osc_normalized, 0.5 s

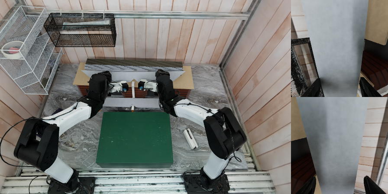R 474 -107 201, 95 6 -31, 31 -4 95, 77. L 470 160 205, 94 -8 -34, -34 6 -94, 59. Camera -123 -11 898, 56 -2 -83, -2 -100 1

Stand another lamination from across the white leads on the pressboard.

[0.004, -0.002, 0.001, 0.000, 0.000, 0.000, -0.71, 0.000, 0.000, 0.000, 0.000, 0.000, 0.000, -0.08]
